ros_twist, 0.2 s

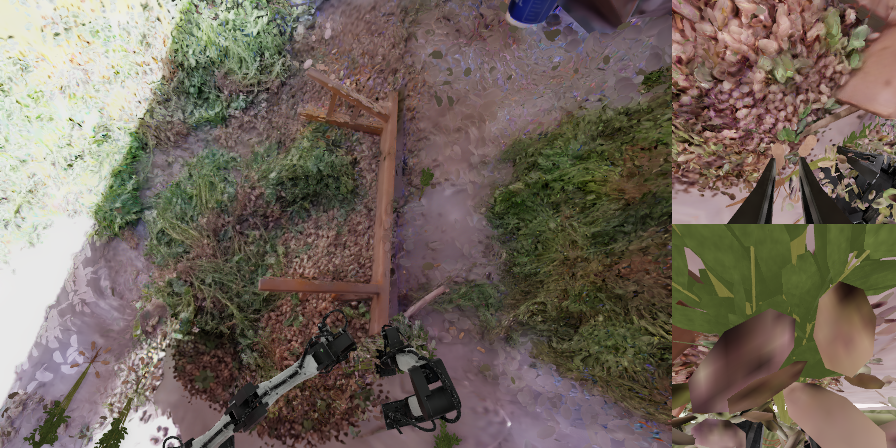R 174 -268 79, 2 41 -91, -100 3 0, 29. L 229 -131 150, 12 -21 -97, 18 -96 22, 24. Camera 70 -101 1520, 44 -8 -89, -18 -98 0

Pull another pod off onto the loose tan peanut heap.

right_twist: {linear: {x: -0.003, y: -0.004, z: -0.003}, angular: {x: 0.00, y: 0.00, z: 0.00}}
right_gripper: {position: 0.000}
left_twist: {linear: {x: 0.000, y: 0.002, z: -0.005}, angular: {x: 0.01, y: 0.00, z: 0.01}}
left_gripper: {position: 0.017}
